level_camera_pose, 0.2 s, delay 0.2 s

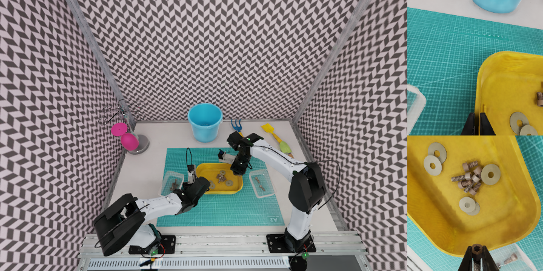R 151 776 380, -13 99 -7, 48 12 87, 12. L -53 819 366, 5 62 78, 99 -15 6, 7. Camera 882, -1 78 63, 100 2 0
R538694345487599493548512587012 L487705341505562578599485506007

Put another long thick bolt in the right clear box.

R553690344487599504560505580008 L487705341505562578599485506002
